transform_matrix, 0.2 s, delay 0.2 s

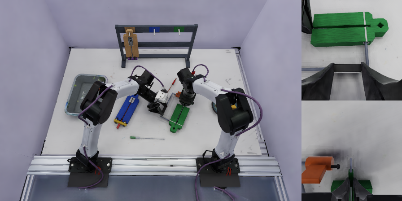R 321 -169 25, 25 -9 -96, -42 -91 -2, 8. L 277 -54 43, -38 -81 -45, -91 42 2, 48. Camera -148 8 966, 46 1 -89, 0 -100 -1
right matrix: 0.872 -0.422 0.248 0.321 -0.413 -0.906 -0.092 -0.169 0.263 -0.022 -0.965 0.025; gripper: 0.008
left matrix: -0.176 -0.906 -0.384 0.277 -0.412 0.422 -0.808 -0.054 0.894 0.016 -0.448 0.043; gripper: 0.048

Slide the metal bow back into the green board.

right matrix: 0.870 -0.427 0.245 0.320 -0.417 -0.904 -0.095 -0.169 0.262 -0.020 -0.965 0.025; gripper: 0.000
left matrix: -0.160 -0.911 -0.379 0.271 -0.426 0.410 -0.807 -0.060 0.891 0.033 -0.453 0.038; gripper: 0.005
